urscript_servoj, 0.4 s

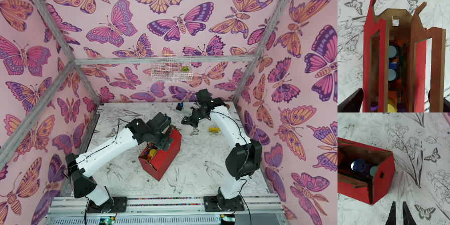R joints 15 101 99 -65 -33 -52, 367 -107 241, 16 61 -77, 96 -28 -2, 11. L joints -52 95 95 -66 -8 -16, 257 14 239, 35 -24 -90, -55 -83 1, 92. Camera -107 -27 906, 63 0 -77, -1 -100 -1
servoj([0.2575, 1.7676, 1.7355, -1.1368, -0.5772, -0.8997]) # right
rq_move(226) # right
servoj([-0.9120, 1.6571, 1.6633, -1.1554, -0.1330, -0.2865]) # left
rq_move(2) # left

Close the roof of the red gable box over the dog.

rq_move(225) # right
servoj([-0.9101, 1.6571, 1.6558, -1.1735, -0.1298, -0.2858]) # left
rq_move(0) # left
